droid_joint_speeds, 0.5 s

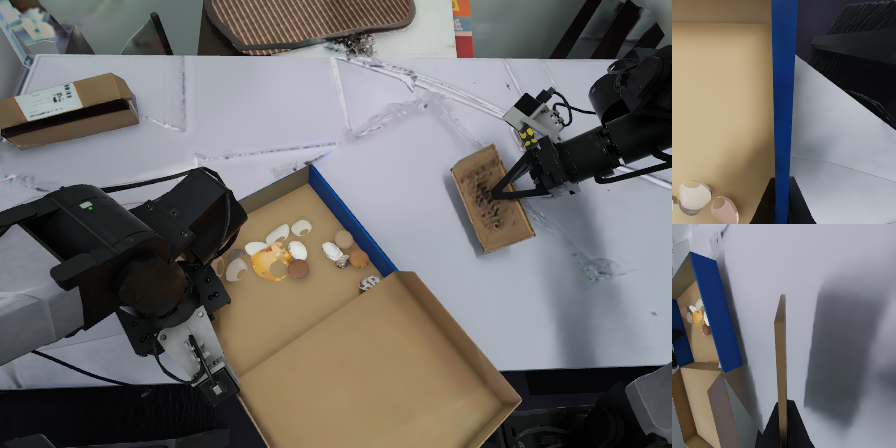R joints -12 112 78 -69 -42 -29, 330 -256 78, -2 71 -71, 20 -69 -70, 3. L joints -40 82 54 -63 -2 108, 175 176 70, 1 5 -100, -53 85 4, 7. Camera 67 23 560, 42 -6 -91, -7 -100 4

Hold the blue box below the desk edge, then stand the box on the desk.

[-0.03, 0.12, -0.11, 0.29, -0.19, 0.33, 1.00, 0.09, 0.22, 0.03, 0.19, 0.00, 0.00, 1.00]
